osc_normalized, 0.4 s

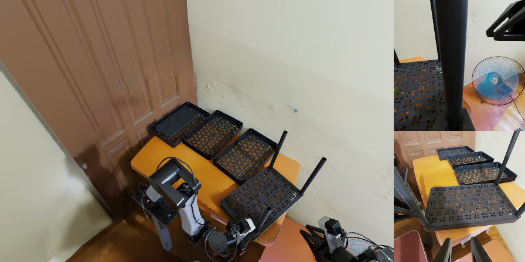R 205 -217 178, 32 88 -35, 94 -35 0, 25. L 133 -85 108, 86 -51 -8, -51 -86 -2, 16. Camera -221 -104 908, 54 44 -72, 63 -78 0

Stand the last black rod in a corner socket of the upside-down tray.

[0.000, 0.000, 0.000, 0.000, 0.000, 0.000, 0.43, 0.001, 0.000, 0.002, -0.009, 0.009, 0.007, -0.10]
